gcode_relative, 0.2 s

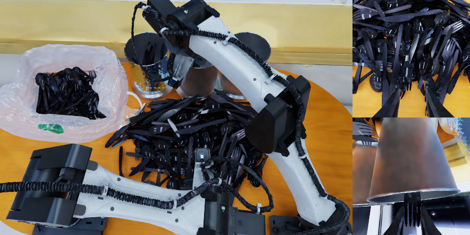R 434 -4 193, 60 -23 -77, 44 89 8, 23. L 91 -35 87, 62 0 -79, 9 -99 7, 38. Camera -67 0 729, 46 7 -88, 8 -100 -3

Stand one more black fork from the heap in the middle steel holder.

T1 G91 G1 X1.0 Y0.3 Z0.2 A0.0 B-0.3 C-0.3 S19.5
T2 G91 G1 X0.1 Y-0.3 Z0.3 A0.0 B0.0 C-0.2 S38.4
